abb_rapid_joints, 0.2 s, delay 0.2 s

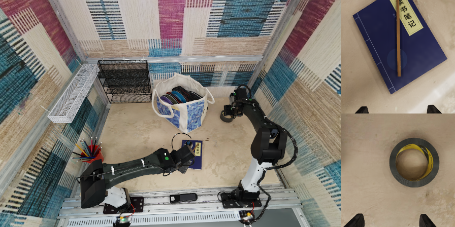R joints -5 110 95 -45 0 1, 481 -345 142, 51 -5 -86, -9 -100 0, 58. L joints -68 83 62 -41 -15 -25, 173 -4 127, 42 -32 -85, -62 -78 -1, 59. Camera -133 66 869, 65 -2 -76, -4 -100 0
T_ROB_R: MoveAbsJ [-4.7,110.0,95.2,-45.1,0.3,0.6], vmax, fine, tool0;
T_ROB_R: g_MoveTo 58.1;
T_ROB_L: MoveAbsJ [-68.2,83.5,62.5,-40.9,-14.8,-25.5], vmax, fine, tool0;
T_ROB_L: g_MoveTo 58.6;

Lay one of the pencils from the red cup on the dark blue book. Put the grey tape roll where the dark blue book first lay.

T_ROB_R: MoveAbsJ [-4.8,111.6,94.8,-44.5,-0.4,0.3], vmax, fine, tool0;
T_ROB_R: g_MoveTo 58.0;
T_ROB_L: MoveAbsJ [-68.2,83.1,63.7,-41.0,-15.7,-25.3], vmax, fine, tool0;
T_ROB_L: g_MoveTo 58.4;
